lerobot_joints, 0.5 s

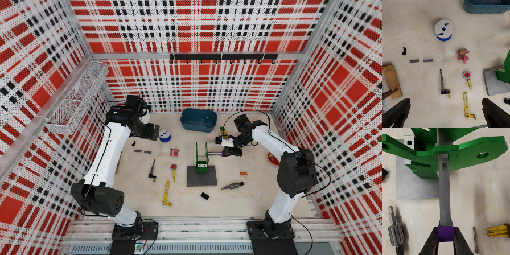R joints 15 104 83 -61 -28 -71, 334 -129 130, -2 50 -87, 100 -1 -3, 16. L joints -7 90 103 -78 2 2, 345 252 282, 42 -8 -90, -18 -98 0, 91. Camera -125 52 895, 64 0 -77, -1 -100 0
{"right_j1.pos": 15.4, "right_j2.pos": 103.7, "right_j3.pos": 83.2, "right_j4.pos": -60.5, "right_j5.pos": -28.3, "right_j6.pos": -71.4, "right_grip.pos": 18, "left_j1.pos": -7.3, "left_j2.pos": 89.9, "left_j3.pos": 102.6, "left_j4.pos": -77.5, "left_j5.pos": 1.5, "left_j6.pos": 2.5, "left_grip.pos": 100}

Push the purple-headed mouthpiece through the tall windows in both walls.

{"right_j1.pos": 17.4, "right_j2.pos": 103.7, "right_j3.pos": 83.5, "right_j4.pos": -59.4, "right_j5.pos": -27.3, "right_j6.pos": -69.2, "right_grip.pos": 0, "left_j1.pos": -7.3, "left_j2.pos": 89.9, "left_j3.pos": 102.6, "left_j4.pos": -77.5, "left_j5.pos": 1.5, "left_j6.pos": 2.5, "left_grip.pos": 100}
